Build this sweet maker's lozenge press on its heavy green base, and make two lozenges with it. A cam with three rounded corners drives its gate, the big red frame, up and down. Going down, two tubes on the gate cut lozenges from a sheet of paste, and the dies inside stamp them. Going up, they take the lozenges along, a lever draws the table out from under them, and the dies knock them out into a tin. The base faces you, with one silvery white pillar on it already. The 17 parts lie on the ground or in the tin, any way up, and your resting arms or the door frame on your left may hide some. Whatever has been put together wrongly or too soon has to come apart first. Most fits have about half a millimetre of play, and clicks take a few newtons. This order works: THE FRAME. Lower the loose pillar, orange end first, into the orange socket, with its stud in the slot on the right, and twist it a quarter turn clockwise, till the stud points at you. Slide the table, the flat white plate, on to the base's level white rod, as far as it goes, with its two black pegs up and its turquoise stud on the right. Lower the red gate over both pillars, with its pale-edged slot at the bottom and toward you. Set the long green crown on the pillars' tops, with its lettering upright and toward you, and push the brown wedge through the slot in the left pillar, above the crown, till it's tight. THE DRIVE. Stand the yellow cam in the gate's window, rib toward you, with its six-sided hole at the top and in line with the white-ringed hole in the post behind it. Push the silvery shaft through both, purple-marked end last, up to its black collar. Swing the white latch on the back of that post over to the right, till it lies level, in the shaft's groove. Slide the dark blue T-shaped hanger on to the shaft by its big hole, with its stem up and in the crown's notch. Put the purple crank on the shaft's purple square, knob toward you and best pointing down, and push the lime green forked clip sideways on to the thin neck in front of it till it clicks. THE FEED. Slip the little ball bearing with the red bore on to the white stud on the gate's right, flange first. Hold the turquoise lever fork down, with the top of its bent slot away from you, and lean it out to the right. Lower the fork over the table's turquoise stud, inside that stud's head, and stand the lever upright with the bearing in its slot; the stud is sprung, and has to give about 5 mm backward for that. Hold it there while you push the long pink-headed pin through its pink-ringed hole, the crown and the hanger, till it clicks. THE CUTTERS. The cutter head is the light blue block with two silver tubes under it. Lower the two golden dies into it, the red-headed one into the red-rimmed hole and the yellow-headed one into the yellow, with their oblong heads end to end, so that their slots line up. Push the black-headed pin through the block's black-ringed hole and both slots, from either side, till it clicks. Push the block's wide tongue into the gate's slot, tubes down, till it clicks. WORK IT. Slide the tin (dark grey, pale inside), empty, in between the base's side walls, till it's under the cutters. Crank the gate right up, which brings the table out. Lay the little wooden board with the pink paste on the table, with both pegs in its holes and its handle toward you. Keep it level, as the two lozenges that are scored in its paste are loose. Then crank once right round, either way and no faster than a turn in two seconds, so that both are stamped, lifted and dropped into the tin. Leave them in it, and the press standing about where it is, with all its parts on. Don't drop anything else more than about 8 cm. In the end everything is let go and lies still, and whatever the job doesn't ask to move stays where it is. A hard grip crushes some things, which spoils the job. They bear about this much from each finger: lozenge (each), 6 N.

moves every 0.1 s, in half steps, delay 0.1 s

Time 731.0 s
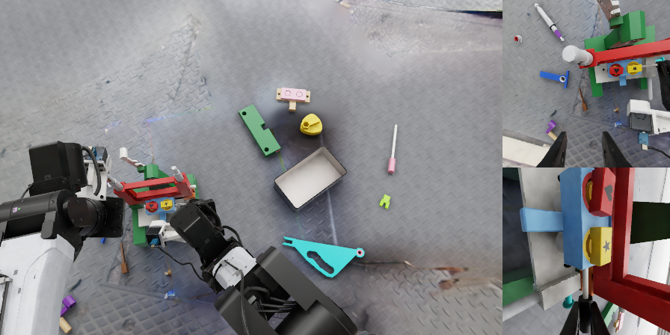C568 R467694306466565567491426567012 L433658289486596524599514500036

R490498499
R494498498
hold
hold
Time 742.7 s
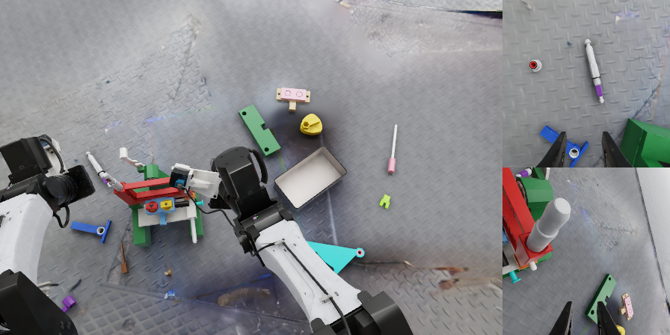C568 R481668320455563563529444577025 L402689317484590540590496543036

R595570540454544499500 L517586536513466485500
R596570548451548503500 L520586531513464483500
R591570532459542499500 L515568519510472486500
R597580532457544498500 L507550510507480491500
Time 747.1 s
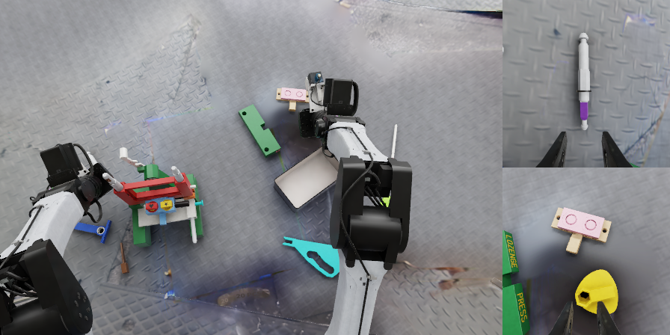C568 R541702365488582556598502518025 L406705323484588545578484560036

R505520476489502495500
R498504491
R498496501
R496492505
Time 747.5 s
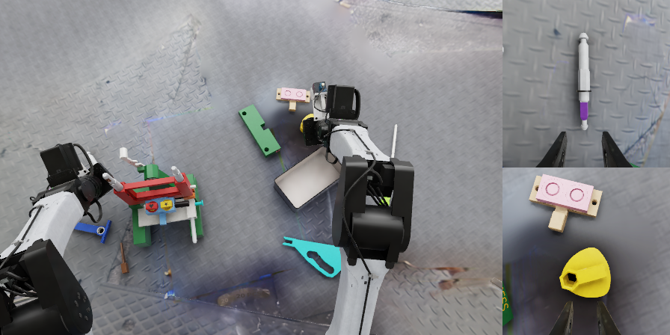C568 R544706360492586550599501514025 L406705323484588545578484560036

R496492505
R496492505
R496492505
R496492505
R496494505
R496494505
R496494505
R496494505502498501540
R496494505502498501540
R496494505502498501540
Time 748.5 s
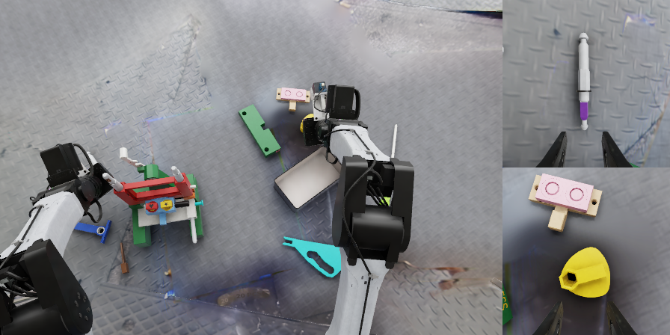C568 R544707360492586550599500514054 L406705323484588545578484560036

R496494505502500501524
R497494503502500501514
R499494504
R501494504
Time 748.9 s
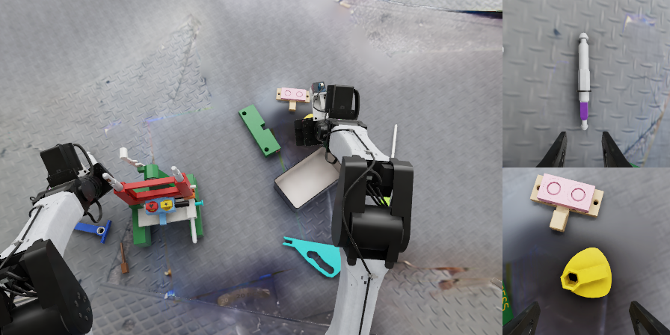C568 R544707360492586550599500515087 L406705323484588545578484560036

R501494504
R501494504
R501494504
R501494504
R501506511
R500518515
R501530519498502499500
R498548514
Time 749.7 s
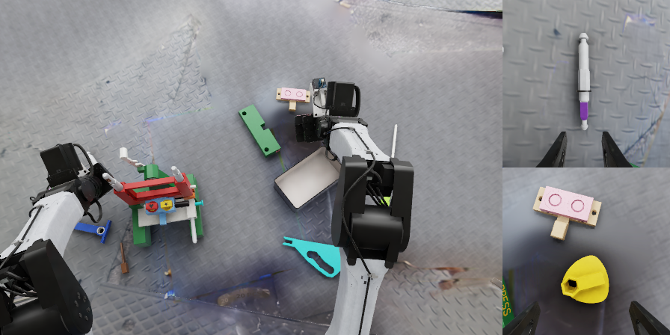C568 R544704363492584553599500515087 L406705323484588545578484560036

R498556499490502499500
R498556493490502499500
R498548493492502500500
R499544496492502498500
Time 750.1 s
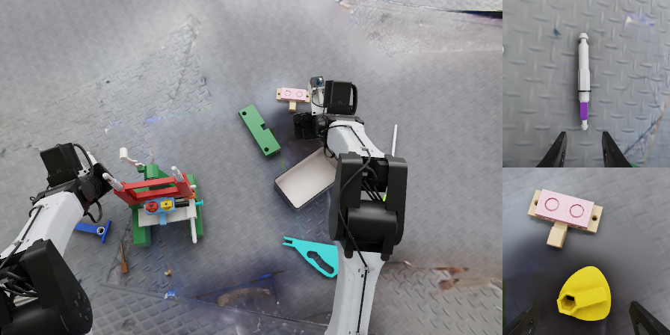C568 R543708366492584553599500516087 L406705323484588545578484560036

R501544498492504498500
R501544498492504498500
R501546498492504500500
R504544493492504500500
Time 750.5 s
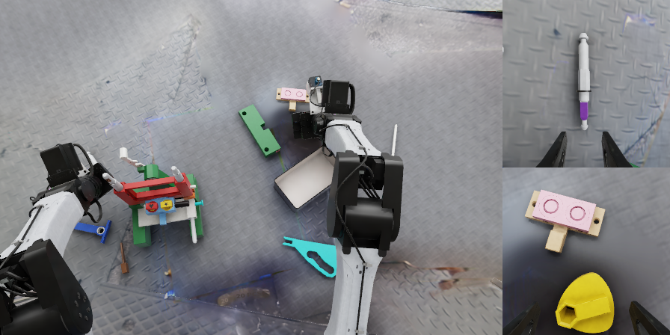C568 R543710368492584553599500516087 L406705323484588545578484560036

R505540489492504500500
R504536485492504500500
R504532487492504498500
R504532487492504498500
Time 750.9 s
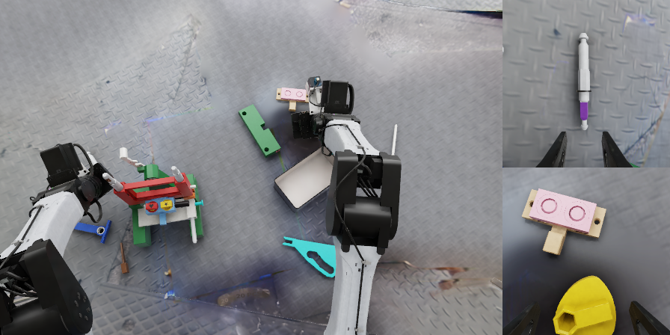C568 R543711369492584553599500516087 L406705323484588545578484560036

R504532487492504498500
R504530487492504498500
R503520490494502498500
R502508494
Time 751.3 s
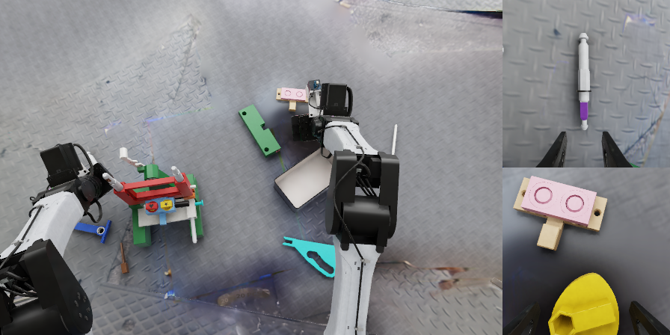C568 R543714367493586551599500515087 L406705323484588545578484560036

R501502496
hold
hold
R499500498500500500460
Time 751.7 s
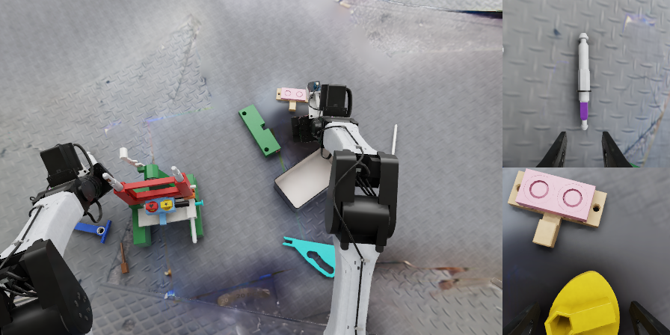C568 R543715367493586551599499515087 L406705323484588545578484560036

R501500498500500500460
R500498500500500500460
R500498500500500500460
R500498500500500500460
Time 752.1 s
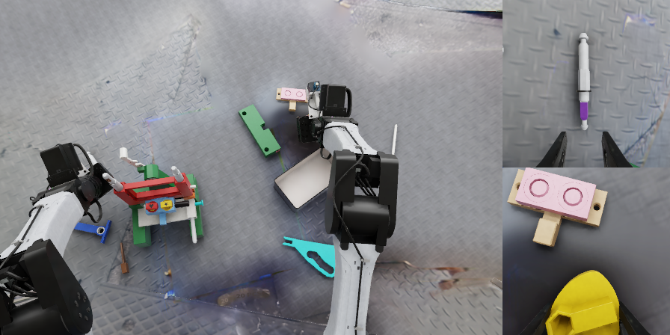C568 R543715367493586550599499514059 L406705323484588545578484560036

R500498500500500500460
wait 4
R500478500
R501460498
R501424498
R501392498
R476388489502502499490
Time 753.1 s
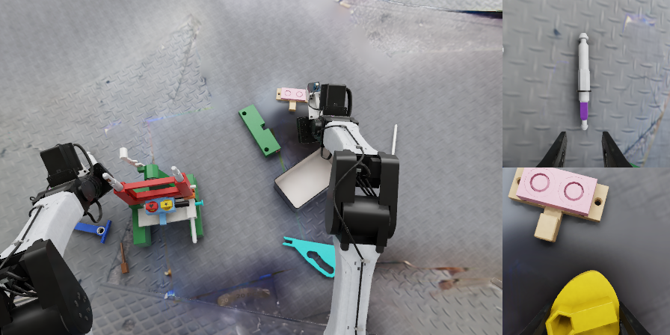C568 R543714365493588547599500515059 L406705323484588545578484560036

R452394484507504496490
R434416475507506496490
R424448460505506497490
R429466457502508499490
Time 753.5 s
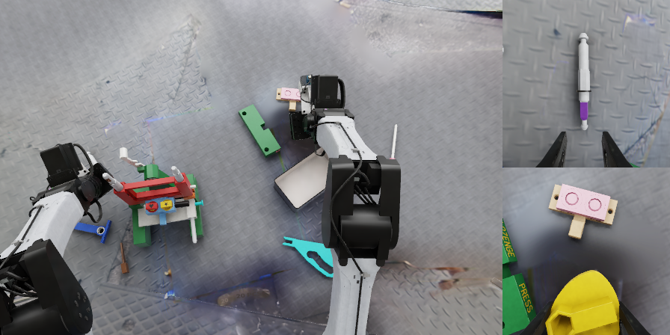C568 R535703361494588547599499515059 L406705323484588545578484560036

R441468460507512498490
R445460468511512499490
R444452470515512500490
R444450471516512501490
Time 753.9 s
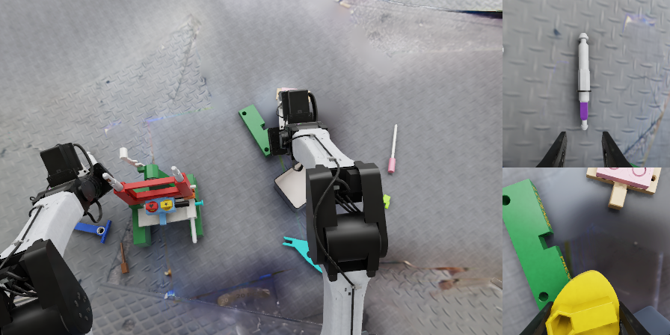C568 R523704350496591542599498513059 L406705323484588545578484560036

R445456468516512502490
R448462464516512502490
R451468461516512502490
R454470458516512502490
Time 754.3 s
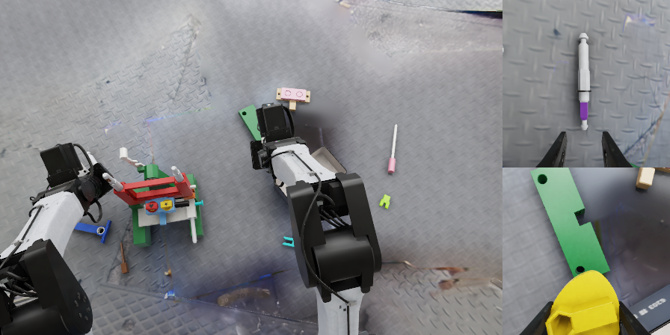C568 R513703340498591542599498511059 L406705323484588545578484560036

R454472456517512505490
R459472455517512505490
R463476454517512505490
R468478453519512505490
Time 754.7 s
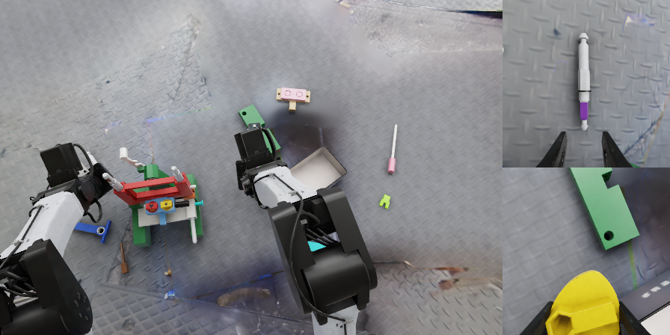C568 R505705328499590543600497509059 L406705323484588545578484560036

R471482454519512505490
R478486452519512505490
R484490454519512505490
R489490459519512505490
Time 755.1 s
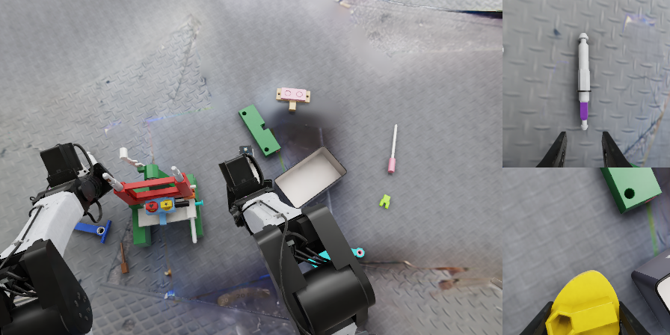C568 R500707315499590544600498506059 L406705323484588545578484560036

R492486477519512505490
R498486491519510505490
R504488499519510505490
R508490500517508505490
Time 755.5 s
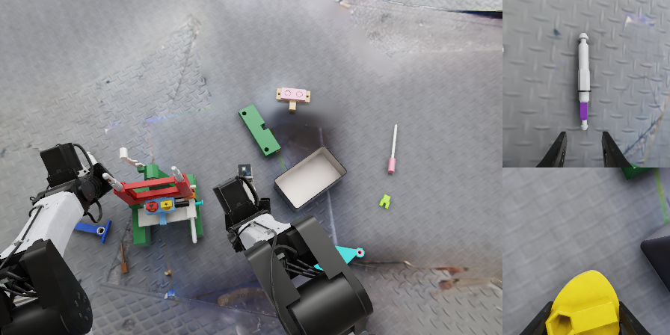C568 R499710307500589545600498504059 L406705323484588545578484560036

R506490502515508504490
R503488505515506504490
R501488504516506502490
R503490503514504502490
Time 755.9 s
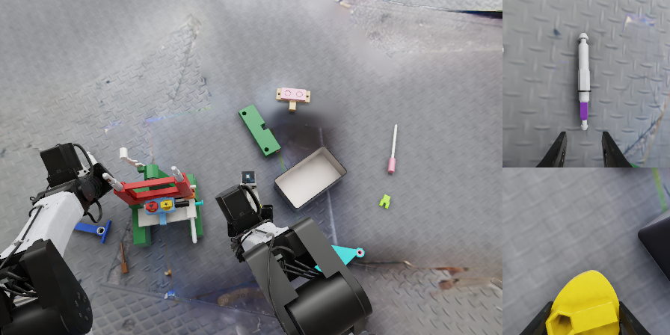C568 R500712304501588547600499501059 L406705323484588545578484560036

R504492501512504501490
R506494502512504501490
R505492504510504501490
R504490507510504501490
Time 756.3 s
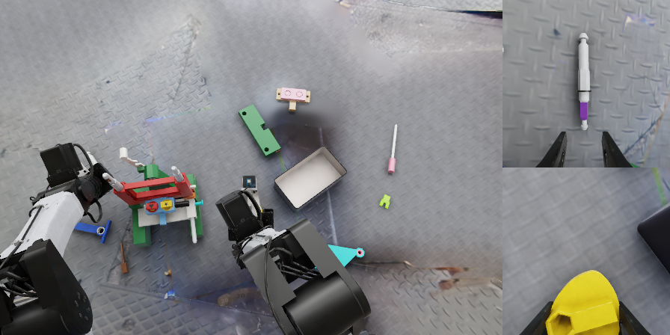C568 R501713302500587549600499501059 L406705323484588545578484560036

R504488509508504500490
R504490509508504500490
R504490507506504500490
R504490507506502500490
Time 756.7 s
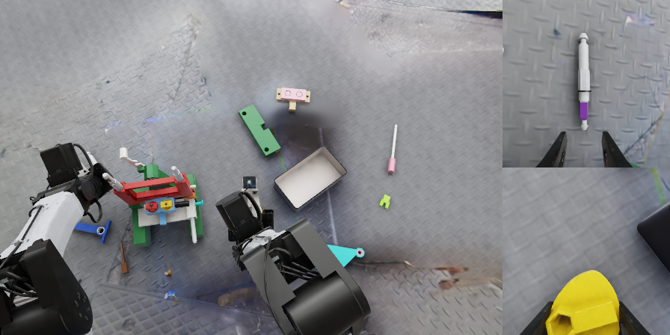C568 R501713303500587550600500500059 L406705323484588545578484560036

R504490507506502500490
R503492505
R500492506
R498492506
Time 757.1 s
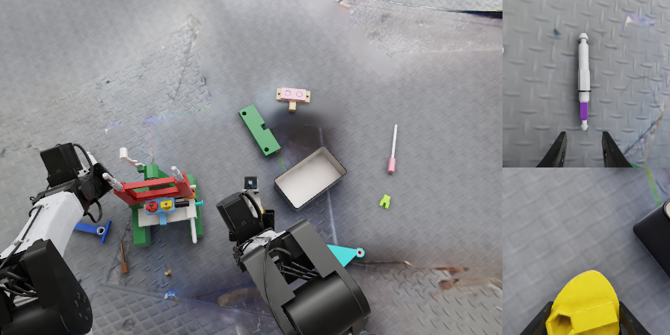C568 R501713303501586551600499499059 L406705323484588545578484560036

R498492506
R499494504
hold
hold
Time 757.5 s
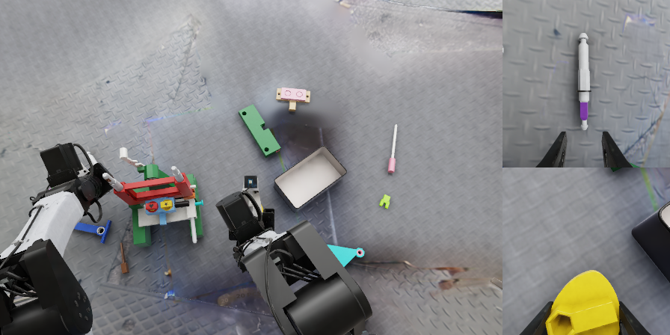C568 R501712303501585553600499499059 L406705323484588545578484560036

hold
R500506500
R500512500
R501516498
R501522496
R504530495
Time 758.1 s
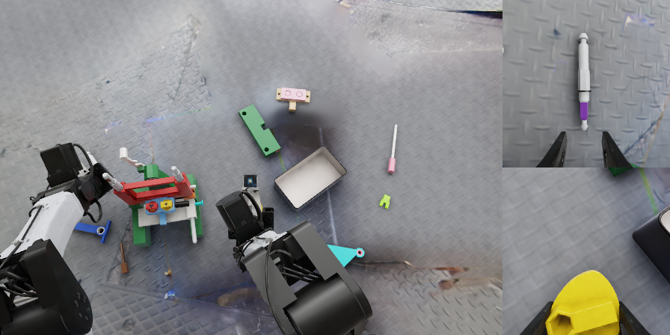C568 R501711304500584554600500499059 L406704323484588545578484560036

R505536491495500496490
R505532489493500496490
R505526489495500496490
R504520493
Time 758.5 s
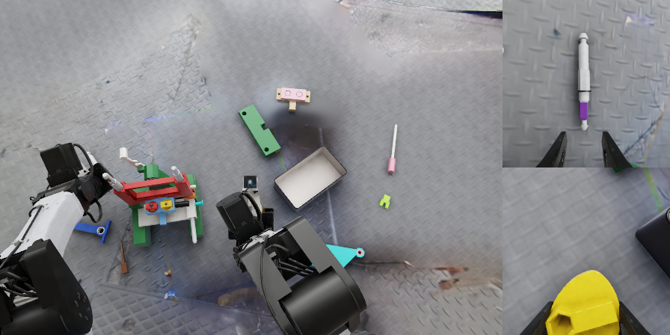C568 R501713304500584554600500499059 L406704323484588545578484560036

R504520493
R505520491495500496490
R505520489495500496490
R505518491495500496490
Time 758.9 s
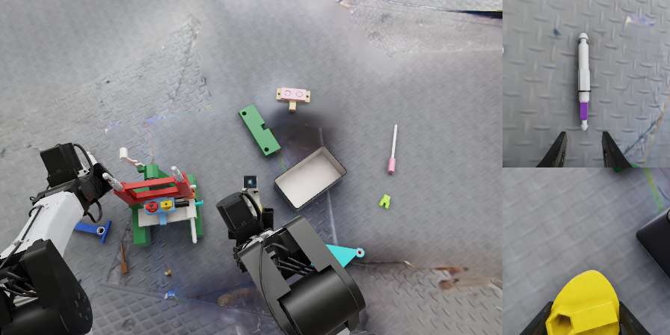C568 R501714304500584554600500499059 L406704323484588545578484560036

R502510494
R501504498
hold
R501502498498500499524
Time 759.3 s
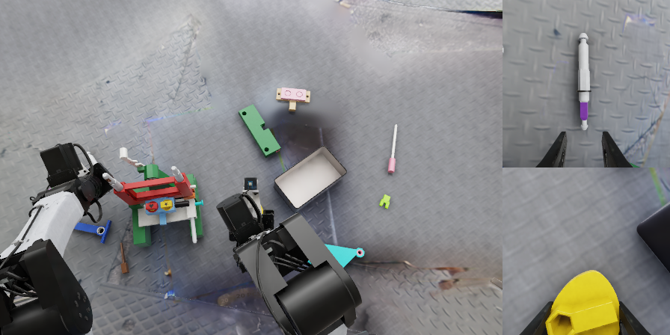C568 R501715304501585553600499499059 L406704323484588545578484560036

R501502498498500499524
R501502498498500499521
hold
hold
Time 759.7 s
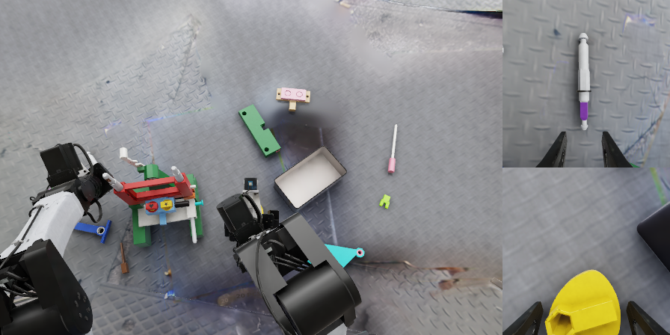C568 R501715303502585552600499499082 L406704323484588545578484560036

hold
hold
hold
hold
hold
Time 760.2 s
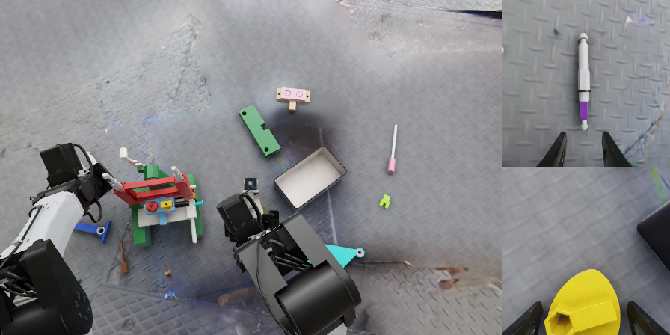C568 R501716303502585552600499499082 L406704323484588545578484560036

R498482491
R497464480
R498446472
R501434467506500502500
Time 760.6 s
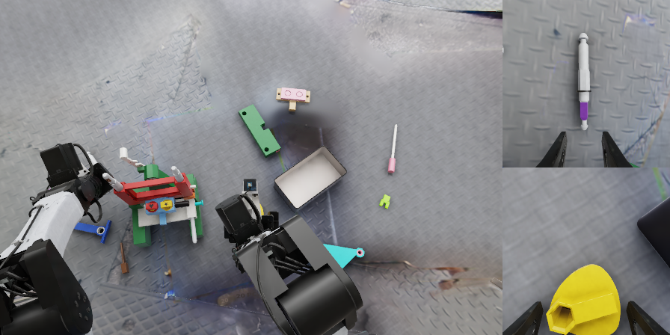C568 R501714302502586551600498499082 L406704323484588545578484560036

R515436471496490491500
R529444473488480478500
R533454478480470467500
R530458484479462465500
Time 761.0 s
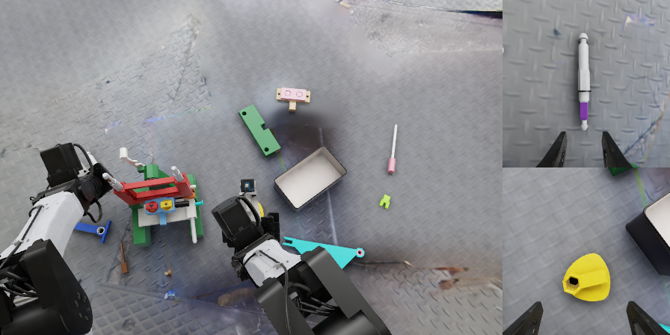C568 R501704298502586551600495505082 L406704323484588545578484560036

R527464485479458463500
R528470483477454464500
R523472484476452466500
R520470487478452467500
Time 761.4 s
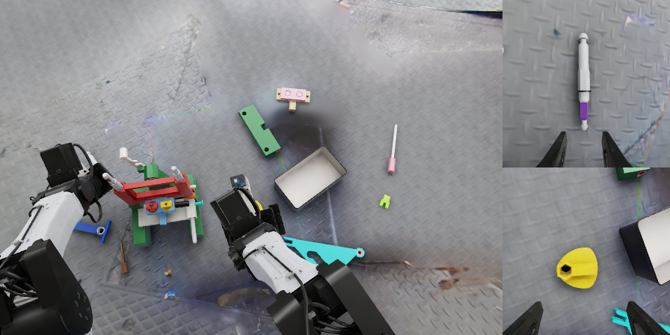C568 R503699297507590543595481524082 L406704323484588545578484560036

R516470488479450471500
R513472489479450473500
R515472492479448473500
R512474493478448475500
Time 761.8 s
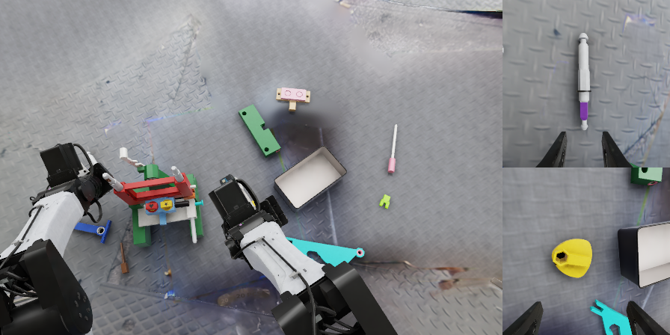C568 R505696297512593536584471547082 L406704323484588545578484560036

R511478491476448476500
R509482490476448476500
R510486488473448478500
R510492488471446477500
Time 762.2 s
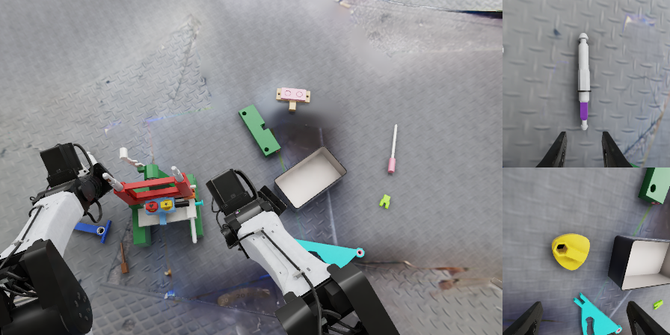C568 R506692298515594532567467567082 L406704323484588545578484560036

R510498486469446479500
R508500486469446479500
R506502487470446481500
R503502488470446483500
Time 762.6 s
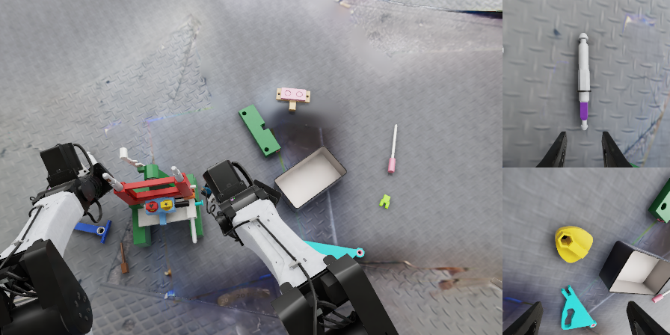C568 R506690299518595526545469584082 L406704323484588545578484560036

R501504490470446483500
R500504492467446484500
R500510492467446484500
R498512491466446486500
